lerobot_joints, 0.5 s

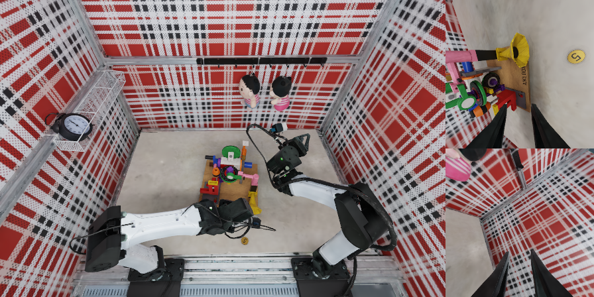R joints 30 92 51 61 77 -77, 395 -264 316, 67 -74 7, -43 -31 85, 35. L joints -71 80 56 -40 -25 41, 172 21 148, 53 -25 -81, -79 20 -57, 40. Camera -126 56 880, 64 0 -77, -1 -100 0
{"right_j1.pos": 30.1, "right_j2.pos": 92.3, "right_j3.pos": 50.8, "right_j4.pos": 61.1, "right_j5.pos": 77.1, "right_j6.pos": -77.1, "right_grip.pos": 37, "left_j1.pos": -71.1, "left_j2.pos": 80.0, "left_j3.pos": 56.1, "left_j4.pos": -39.6, "left_j5.pos": -25.3, "left_j6.pos": 41.1, "left_grip.pos": 43}

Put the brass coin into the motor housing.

{"right_j1.pos": 31.0, "right_j2.pos": 107.5, "right_j3.pos": 60.3, "right_j4.pos": 81.0, "right_j5.pos": 84.0, "right_j6.pos": -98.3, "right_grip.pos": 38, "left_j1.pos": -85.7, "left_j2.pos": 100.4, "left_j3.pos": 78.0, "left_j4.pos": -62.2, "left_j5.pos": -39.0, "left_j6.pos": 19.0, "left_grip.pos": 43}
